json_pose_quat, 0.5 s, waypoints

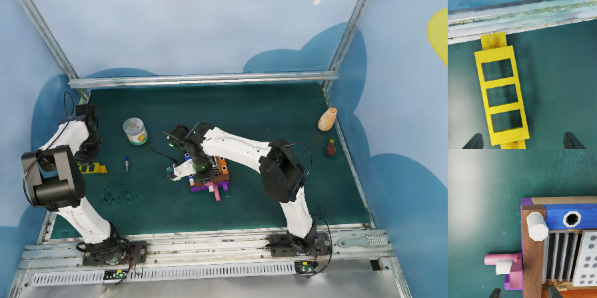R 224 11 110, 2 2 -100, 99 17 2, 34. L 333 442 93, 10 43 -90, 99 -15 4, 61. Camera -196 -40 946, 54 -3 -84, -5 -100 0
{"right": {"position": [0.224, 0.011, 0.110], "rotation": [0.002, 0.644, 0.765, 0.012], "gripper": 0.034}, "left": {"position": [0.333, 0.442, 0.093], "rotation": [0.133, -0.737, -0.638, -0.182], "gripper": 0.061}}

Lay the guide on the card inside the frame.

{"right": {"position": [0.218, 0.006, 0.116], "rotation": [-0.005, 0.644, 0.765, 0.003], "gripper": 0.035}, "left": {"position": [0.315, 0.460, 0.080], "rotation": [0.184, -0.677, -0.688, -0.184]}}
